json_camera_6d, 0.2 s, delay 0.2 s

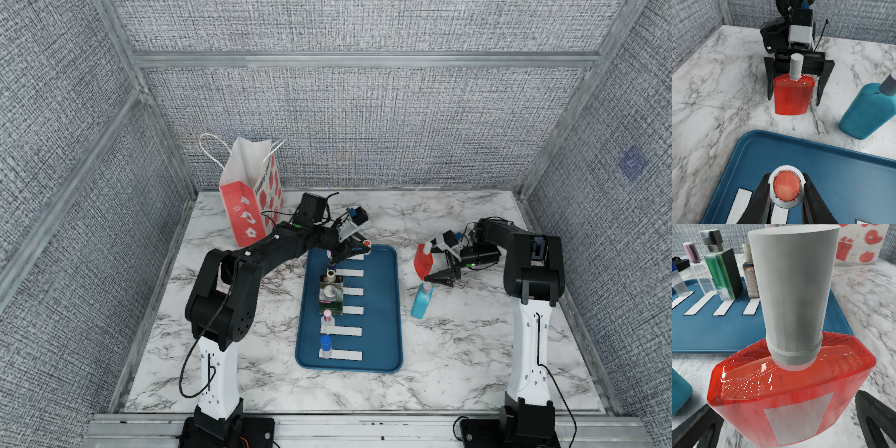R 255 113 1004, -96 19 21, 0 -75 66, 93. L 75 57 921, 87 19 45, 18 74 -65, 22. Camera 896, -1 -63 -78
{"right": {"position": [0.255, 0.113, 1.004], "rotation": [-0.289, -0.634, -0.718, -0.004, -0.749, 0.663], "gripper": 0.093}, "left": {"position": [0.075, 0.057, 0.921], "rotation": [0.456, -0.648, -0.610, 0.178, 0.738, -0.651], "gripper": 0.022}}

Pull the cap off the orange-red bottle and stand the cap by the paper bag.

{"right": {"position": [0.253, 0.098, 0.989], "rotation": [-0.272, -0.627, -0.730, 0.001, -0.758, 0.652], "gripper": 0.094}, "left": {"position": [0.024, 0.062, 0.907], "rotation": [0.422, -0.619, -0.663, 0.168, 0.772, -0.614], "gripper": 0.000}}
